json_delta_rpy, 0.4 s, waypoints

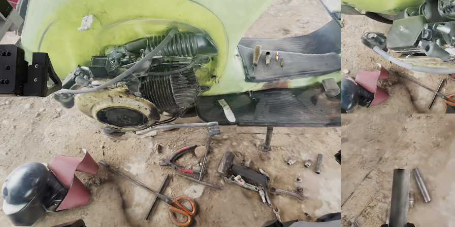R 231 -560 197, 52 -39 -76, -76 -62 -21, 18. L 268 257 506, 45 0 -89, 1 -100 0, 92. Camera 55 0 755, 52 0 -86, 0 -100 0

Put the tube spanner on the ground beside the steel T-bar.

{"right": {"position": {"x": 4.6, "y": -96.2, "z": -118.4}, "rotation": {"roll": -7.3, "pitch": 8.3, "yaw": 9.5}, "grip": 0.02}, "left": {"position": {"x": -0.1, "y": -0.1, "z": 0.2}}}
